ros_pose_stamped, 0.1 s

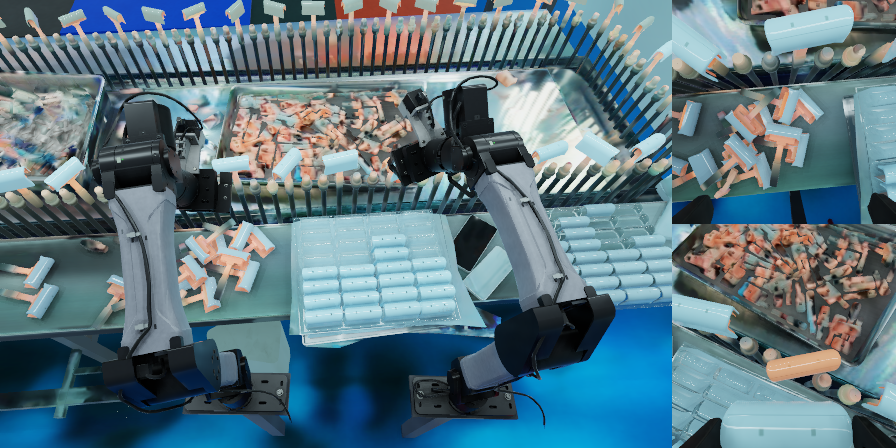R 386 -106 309, 60 36 -72, 51 -86 -1, 77. L 279 273 315, 47 -2 -89, 0 -100 2, 92. Camera -142 28 907, 53 1 -85, 2 -100 0
right_pose: {position: {x: 0.3856, y: -0.1064, z: 0.3091}, orientation: {x: -0.894, y: -0.241, z: -0.362, w: 0.104}}
right_gripper: {position: 0.0767}
left_pose: {position: {x: 0.2786, y: 0.2730, z: 0.3148}, orientation: {x: 0.971, y: 0.002, z: 0.240, w: 0.008}}
left_gripper: {position: 0.0920}

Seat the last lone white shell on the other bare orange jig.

right_pose: {position: {x: 0.3855, y: -0.1084, z: 0.3237}, orientation: {x: -0.872, y: -0.311, z: -0.353, w: 0.131}}
right_gripper: {position: 0.0703}
left_pose: {position: {x: 0.2786, y: 0.2729, z: 0.3148}, orientation: {x: 0.971, y: 0.001, z: 0.240, w: 0.009}}
